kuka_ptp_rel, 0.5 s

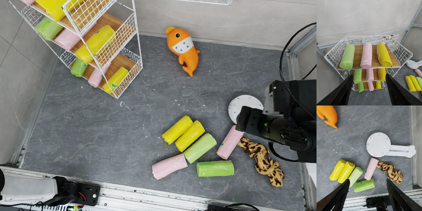R joints 10 82 85 -74 6 19, 303 -264 222, 33 -5 -94, -16 -99 -1, 79. L joints 32 99 135 -65 57 25, 388 386 494, 85 -45 -25, -47 -88 0, 67. Camera 150 -3 723, 31 5 -95, 15 -99 0

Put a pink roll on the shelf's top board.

R: GRIP(79.3)
L: PTP_REL {A1 0.06, A2 0.08, A3 0.11, A4 -0.19, A5 0.04, A6 0.04}
L: GRIP(67.5)
